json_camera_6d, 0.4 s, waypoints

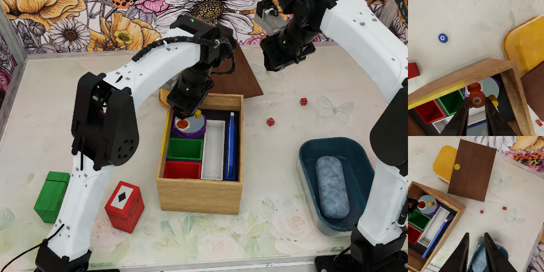R 157 -163 848, -18 24 95, 88 -40 27, 26. L -49 -59 898, -21 48 85, 45 -72 53, 26. Camera 813, 0 -61 -79
{"right": {"position": [0.157, -0.163, 0.848], "rotation": [-0.442, -0.885, 0.144, 0.879, -0.396, 0.267], "gripper": 0.026}, "left": {"position": [-0.049, -0.059, 0.898], "rotation": [-0.869, -0.492, 0.061, 0.447, -0.724, 0.525], "gripper": 0.026}}

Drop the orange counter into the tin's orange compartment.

{"right": {"position": [0.157, -0.164, 0.848], "rotation": [-0.444, -0.885, 0.143, 0.877, -0.396, 0.272], "gripper": 0.026}, "left": {"position": [-0.053, -0.051, 0.905], "rotation": [-0.866, -0.496, 0.065, 0.447, -0.710, 0.544], "gripper": 0.000}}
